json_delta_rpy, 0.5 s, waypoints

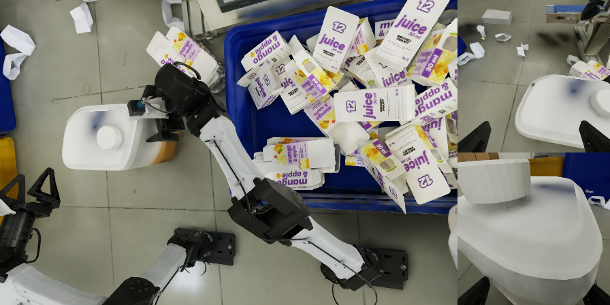R 357 288 184, -29 94 -19, 96 28 -6, 95. L 230 471 358, 87 14 -48, 17 -99 1, 94. Camera 301 -201 854, -3 37 -93, -1 -93 -37

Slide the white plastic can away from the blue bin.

{"right": {"position": {"x": -4.9, "y": 59.2, "z": 2.0}, "rotation": {"roll": 0.1, "pitch": -2.1, "yaw": -3.7}}, "left": {"rotation": {"roll": -0.1, "pitch": 0.0, "yaw": 0.1}}}
